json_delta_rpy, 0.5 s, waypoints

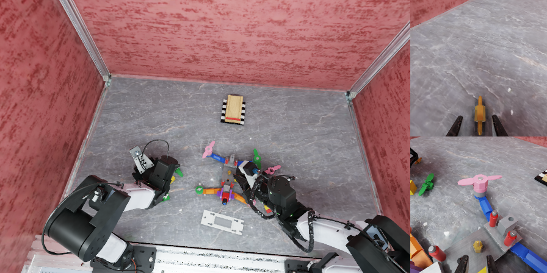R 280 -46 76, 61 68 -41, 75 -67 0, 17. L 319 311 31, 66 58 -48, 66 -75 0, 28. Camera 25 54 827, 47 3 -88, 8 -100 1

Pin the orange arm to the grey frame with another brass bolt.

{"right": {"rotation": {"roll": 0.1, "pitch": 0.1, "yaw": 0.0}}, "left": {"position": {"x": 8.6, "y": 1.8, "z": -11.3}, "rotation": {"roll": -1.0, "pitch": -0.1, "yaw": -1.1}}}
